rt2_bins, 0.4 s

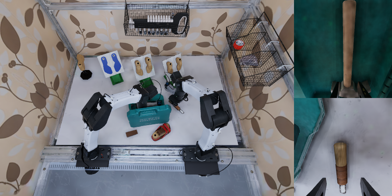R 320 -188 52, 5 3 -100, 64 -77 1, 52. L 251 28 44, -1 2 -100, -99 -17 1, 27. Camera -122 -27 947, 47 3 -88, 1 -100 -2

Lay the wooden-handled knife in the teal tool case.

0 127 127 127 128 129 127 113 128 128 128 128 128 128 183
